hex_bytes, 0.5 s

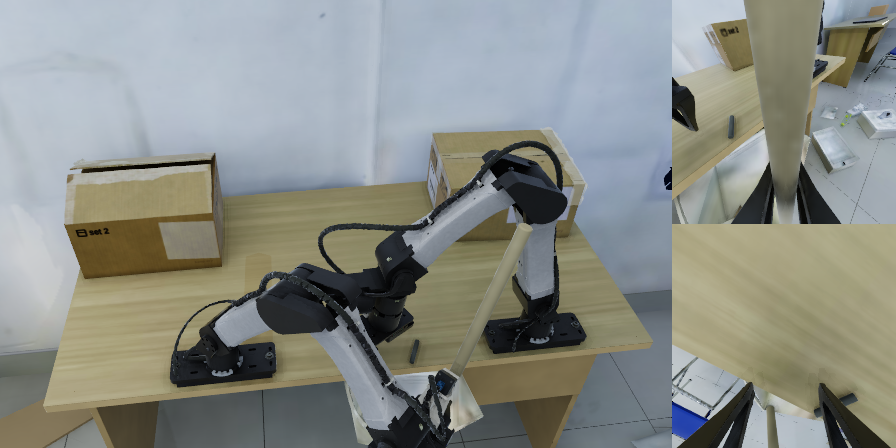R 79 940 752, -10 99 13, 77 -1 64, 66. L 186 926 612, 55 32 77, 78 11 -61, 21. Camera 974, 0 64 77, 100 0 0

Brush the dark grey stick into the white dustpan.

750A4A8158397AC5614AB800800800800800800FFF
